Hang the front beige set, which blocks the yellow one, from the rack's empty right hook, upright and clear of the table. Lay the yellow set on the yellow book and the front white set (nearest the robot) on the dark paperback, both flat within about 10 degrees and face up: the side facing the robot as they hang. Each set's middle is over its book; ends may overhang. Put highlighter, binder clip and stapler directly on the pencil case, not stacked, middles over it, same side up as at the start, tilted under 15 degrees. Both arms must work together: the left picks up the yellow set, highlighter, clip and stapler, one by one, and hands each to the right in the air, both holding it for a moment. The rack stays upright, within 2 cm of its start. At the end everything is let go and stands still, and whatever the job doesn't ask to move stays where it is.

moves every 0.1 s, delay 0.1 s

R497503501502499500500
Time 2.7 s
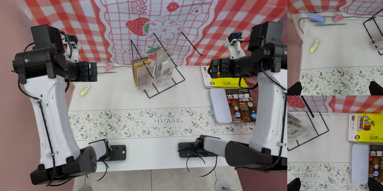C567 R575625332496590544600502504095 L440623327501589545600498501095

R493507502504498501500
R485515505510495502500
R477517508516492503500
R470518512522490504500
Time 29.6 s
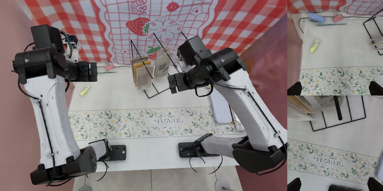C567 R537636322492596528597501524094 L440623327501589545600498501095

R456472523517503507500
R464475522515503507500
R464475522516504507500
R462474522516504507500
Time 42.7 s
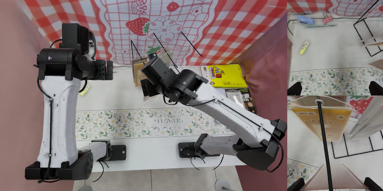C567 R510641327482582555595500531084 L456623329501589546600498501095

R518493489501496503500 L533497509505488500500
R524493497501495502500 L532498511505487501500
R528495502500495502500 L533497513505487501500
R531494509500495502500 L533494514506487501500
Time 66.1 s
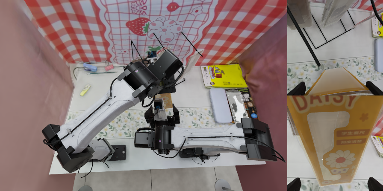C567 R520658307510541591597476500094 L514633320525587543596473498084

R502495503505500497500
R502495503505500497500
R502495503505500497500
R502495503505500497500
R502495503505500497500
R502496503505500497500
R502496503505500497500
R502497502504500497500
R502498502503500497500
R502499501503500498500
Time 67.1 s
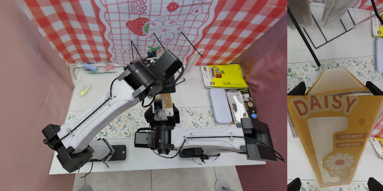C567 R520657307510539592597475500094 L514633320525587543596473498084

R502499501502500498500
R503500504502500498500
R503501506503500498500
R503502512503500498500
R501501515503499500500
R499499514503499501500
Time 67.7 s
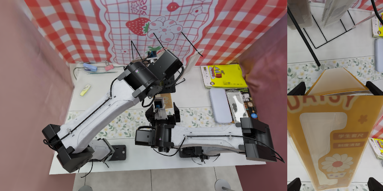C567 R521659310513538591596473498094 L514633320525587543596473498084

R496498512503498502500
R494498510503498501500
R496500511503499501500 L500502498
R496499510503499501500
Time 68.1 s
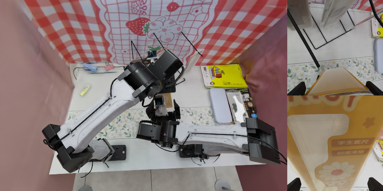C567 R522660313512538592596472498094 L514633320525586543596473498084

R497498508503499502500
R496497507502499502500
R497497507502499502500
R497498506502499502500
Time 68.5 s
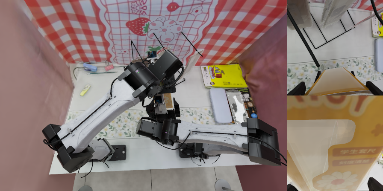C567 R522660316513537592596471498094 L514633320525587543596473498084

R497498503502499502500
R496497501502499503500
R497497501501499503500
R497497501501499503500
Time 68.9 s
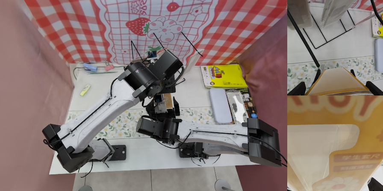C567 R522661316512537592596471499094 L514633320525587543596473498084

R498498501
R498498500
R498499500
R498499500
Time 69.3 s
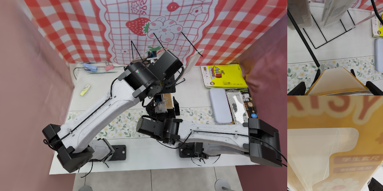C567 R522660317512536592596471499094 L514633320525587543596473498084

R498498500
R498498500
R498499500
R498499500
R498499500
R498499500
R498499500501500502495
R498498500501500502495
R499498500501500502490
R499498500501500501490
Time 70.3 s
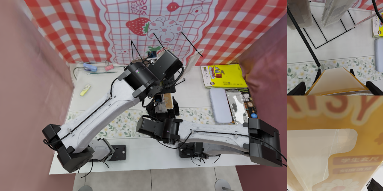C567 R521660317511536592596472499089 L514633320525587543596473499084

R499499500501500501490
R499499500501500501490
R499498500501500501495
R499499500501500501495
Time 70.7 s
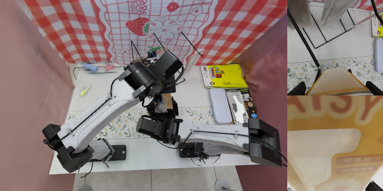C567 R521660317511536592596472499084 L514633320525587543596473499084

R499499500501500501495
R499499500501500501505
hold
hold
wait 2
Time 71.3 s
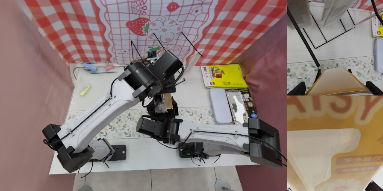C567 R521660317511536593596472499084 L514633320525587543596473499084

L499500500500500500514
L500500500500500500511
L500500500500500500508
R501498500
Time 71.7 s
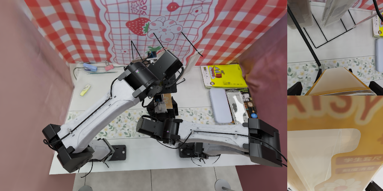C567 R521660317511536593596473499084 L514633319525587543596473499094

R501498500 L501499501
L502499501
L502498501
L502498501
L501496500
L501493499
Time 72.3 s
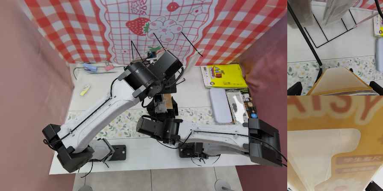C567 R521660317511536593596473499084 L513633319524587542597474499094

L496482494
L491471489
R505502499499502501500 L478466490500501498500
R509506498498504502500 L467467492
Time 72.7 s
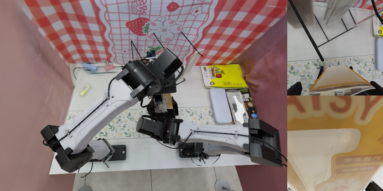C567 R521660317511536593596473499084 L512629318524587542597474499094

R510507497497503502500 L469477493500502499500
R515512496496506503500 L468486500
R521516495494508504500 L469495506502503498500
R527521495492510505500 L465500513503503498500
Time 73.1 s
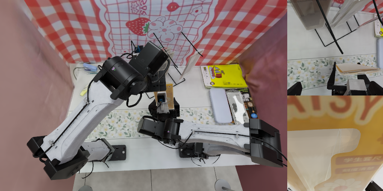C567 R524661316514536592597478494084 L501623317523587543597475500094

R522519495492508503500 L478501509503504498500
R522520496491508505500 L484500515506504497500
R523519497491509507500 L485503522509502497500
R528522497490511508500 L478508528511499497500
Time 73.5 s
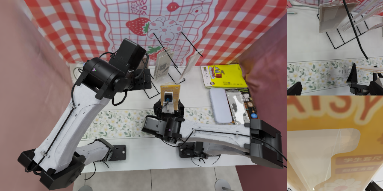C567 R531664316521540589597483485084 L489626320520587544597477501094

R521519496491508506500 L485502525510500496500
R519518498490508506500 L489500528513500496500
R520518499489508507500 L489502533515499496500
R525518501489509509500 L483508536516496497500
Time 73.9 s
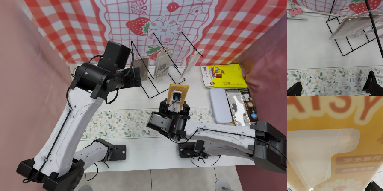C567 R539667317527546585596489475084 L480631325517585550598478504094

R517516500490506508500 L488502531514497497500
R514515502490504508500 L490500534516497497500
R512514505490504509500 L489501538517497498500
R517514507489505511500 L483508541518495499500
